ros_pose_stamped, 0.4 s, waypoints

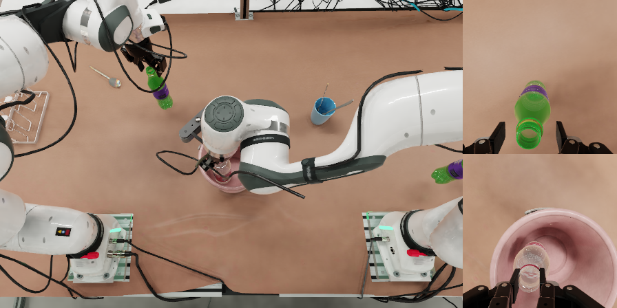R 208 95 237, 10 9 -99, 71 -70 1, 27. L 519 328 231, 0 1 -100, -35 -94 0, 64. Camera -47 49 1027, 32 1 -95, -1 -100 -2
right_pose: {position: {x: 0.2079, y: 0.0955, z: 0.2366}, orientation: {x: -0.920, y: -0.386, z: -0.061, w: 0.021}}
right_gripper: {position: 0.0272}
left_pose: {position: {x: 0.5195, y: 0.3281, z: 0.2314}, orientation: {x: -0.984, y: 0.179, z: 0.002, w: 0.002}}
left_gripper: {position: 0.0640}

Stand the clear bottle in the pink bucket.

right_pose: {position: {x: 0.2086, y: 0.0961, z: 0.2314}, orientation: {x: -0.922, y: -0.381, z: -0.067, w: 0.025}}
right_gripper: {position: 0.0000}
left_pose: {position: {x: 0.5195, y: 0.3281, z: 0.2314}, orientation: {x: -0.984, y: 0.179, z: 0.004, w: 0.001}}
left_gripper: {position: 0.0637}
